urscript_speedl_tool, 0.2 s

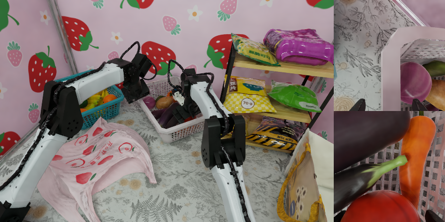R 89 574 663, -2 92 39, 84 -19 51, 84. L -132 520 733, -2 84 55, 87 -26 43, 51. Camera 615, 0 63 78, 100 0 0

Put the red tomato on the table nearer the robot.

speedl(in_tool([0.000, -0.002, 0.000, 0.00, 0.00, 0.00]), a=5) # right
rq_move(21) # right
speedl(in_tool([0.000, 0.000, 0.000, 0.00, 0.00, 0.00]), a=5) # left
rq_move(116) # left
